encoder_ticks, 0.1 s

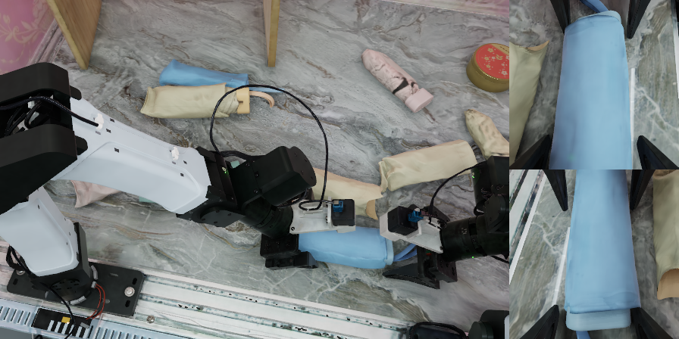R joints 6 78 23 -35 -44 -89, 140 -172 19, -8 70 -71, 100 8 -3, 68. L joints -63 95 39 2 13 17, 133 -45 26, 6 -63 -78, -100 -10 0, 77. Camera -120 4 706, 47 9 -88, 19 -98 1
2119,2932,2307,1652,1542,1041,68,1330,3125,2496,2075,2200,2243,77

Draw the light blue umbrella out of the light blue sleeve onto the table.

2120,2932,2308,1660,1544,1036,64,1331,3137,2498,2076,2198,2243,74
